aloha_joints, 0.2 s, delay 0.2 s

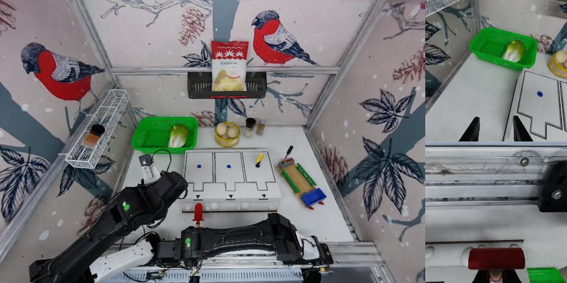R joints 92 130 116 -77 20 -87, 40 138 102, 35 2 -94, 0 100 2, 14. L joints -51 49 68 -77 -53 -56, 202 270 320, 83 25 -50, 32 -94 6, 35. Camera -113 78 878, 65 -1 -76, -1 -100 0
[-0.897, 0.856, 1.193, -1.341, -0.931, -0.977, 0.38, 1.614, 2.267, 2.032, -1.339, 0.356, -1.514, 0.15]

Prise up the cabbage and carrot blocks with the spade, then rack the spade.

[-0.899, 0.860, 1.196, -1.404, -0.966, -1.008, 0.38, 1.613, 2.271, 2.023, -1.338, 0.389, -1.535, 0.00]
